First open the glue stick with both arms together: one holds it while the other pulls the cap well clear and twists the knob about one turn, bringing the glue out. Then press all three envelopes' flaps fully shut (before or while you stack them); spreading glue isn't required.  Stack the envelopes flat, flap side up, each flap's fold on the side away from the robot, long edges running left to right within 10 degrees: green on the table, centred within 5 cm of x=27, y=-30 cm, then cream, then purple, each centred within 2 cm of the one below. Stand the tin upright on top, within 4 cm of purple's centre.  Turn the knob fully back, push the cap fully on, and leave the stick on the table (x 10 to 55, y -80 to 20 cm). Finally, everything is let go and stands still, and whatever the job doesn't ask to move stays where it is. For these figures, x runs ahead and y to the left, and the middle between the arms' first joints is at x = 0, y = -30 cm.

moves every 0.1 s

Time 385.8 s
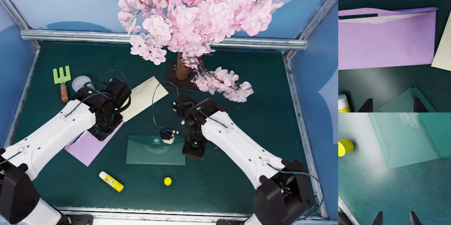C565 R523688296498599488535512593031 L447684319482597514564501577045

R531491488501509502500 L508502518504514506500
R529491488501508502500 L508501519504514506500
R531493487501508502500 L509501520504515507500
R538494484500508501500 L511501522505517507500
R531493488500507501500 L510501520504514506500
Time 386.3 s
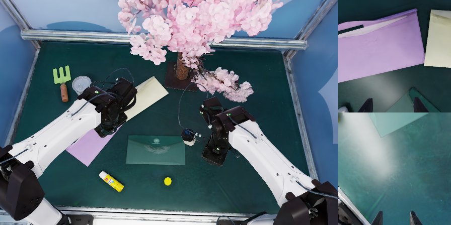C565 R537687292496599489548512587031 L450684323479596520576503565045

R530493488501506501500 L509501520504514506500
R534495485500506501500 L510501522505515507500
R541495481499507500500 L511501523505517508500
R532494485500505500500 L510501520505514506500
R517494488 L512501524505517507500
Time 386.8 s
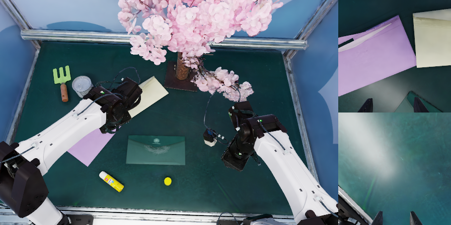C565 R550687289493599492559510580031 L452684327477594526585507552045

R506496489 L513500527506520509500
R502496490498498500500 L516501530506524511505
R502496490498498499500 L517501532507527512505
R502496490 L517499533507527512500
R501496490 L517499534508528512500
